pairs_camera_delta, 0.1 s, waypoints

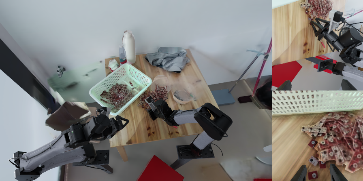R 92 127 1047, -48 -11 87, 74 -57 34, 39. L -72 179 795, 66 -2 75, 60 -58 -55, 79. Camera 976, -2 -55 -84

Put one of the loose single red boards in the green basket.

R: position x=+0 y=+7 z=-3 rotation rx=-0.2 ry=-1.5 rz=-1.1 grip=+1 | L: position x=+0 y=+0 z=+0 rotation rx=+0.0 ry=+0.1 rz=+0.1 grip=+1
